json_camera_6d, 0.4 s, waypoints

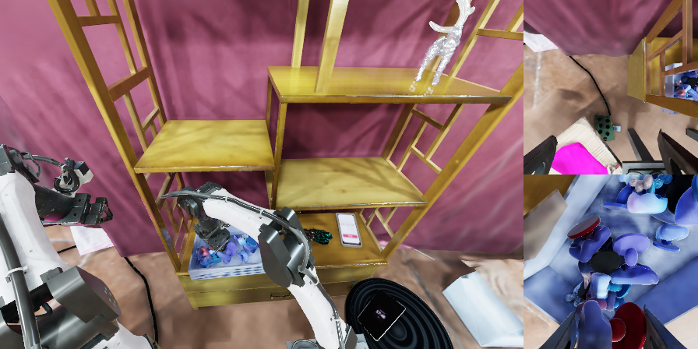R -159 232 692, -3 70 72, 77 47 -42, 57. L -432 107 505, -6 41 91, 100 -4 8, 92. Camera 724, 3 -78 -63
{"right": {"position": [-0.159, 0.232, 0.692], "rotation": [0.632, -0.542, 0.554, 0.775, 0.470, -0.423], "gripper": 0.057}, "left": {"position": [-0.432, 0.107, 0.505], "rotation": [-0.070, -0.913, 0.402, 0.996, -0.041, 0.080], "gripper": 0.092}}

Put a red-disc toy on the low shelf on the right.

{"right": {"position": [-0.087, 0.221, 0.592], "rotation": [0.338, -0.854, 0.395, 0.941, 0.292, -0.174], "gripper": 0.053}, "left": {"position": [-0.432, 0.107, 0.505], "rotation": [-0.070, -0.913, 0.402, 0.996, -0.041, 0.080], "gripper": 0.092}}
